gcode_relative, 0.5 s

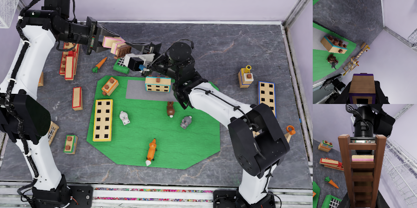R 425 83 255, 43 90 0, 63 -30 72, 31. L 468 132 239, 19 -83 -52, 63 -30 71, 31. Camera -1 -28 863, 38 3 -93, 3 -100 -2

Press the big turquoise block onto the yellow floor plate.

T1 G91 G1 X-0.3 Y0.3 Z0.9 A-0.1 B-0.2 C0.2 S0.0
T2 G91 G1 X0.4 Y-0.2 Z0.1 A0.0 B0.2 C0.2 S0.0
